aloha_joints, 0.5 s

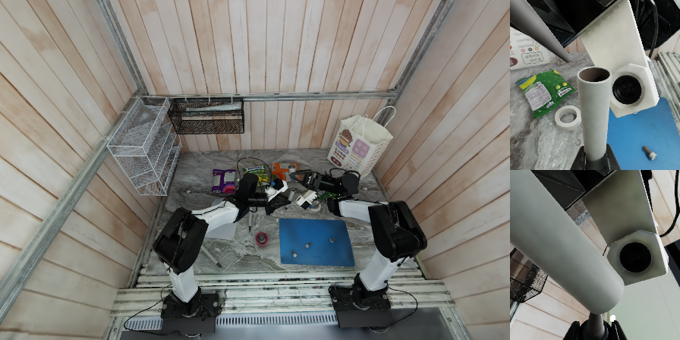R joints 10 101 48 80 -65 -113, 364 -87 300, 22 95 20, -76 4 65, 24. L joints -35 104 61 19 48 16, 318 -70 192, 7 -96 -26, -100 -8 4, 13. Camera -117 61 905, 64 -1 -76, -3 -100 -2
[-0.611, 1.809, 1.069, 0.337, 0.845, 0.271, 0.14, 0.182, 1.755, 0.845, 1.404, -1.128, -1.972, 0.26]

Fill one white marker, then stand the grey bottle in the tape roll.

[-0.611, 1.809, 1.069, 0.334, 0.845, 0.271, 0.00, 0.182, 1.736, 0.814, 1.416, -1.127, -1.972, 0.00]
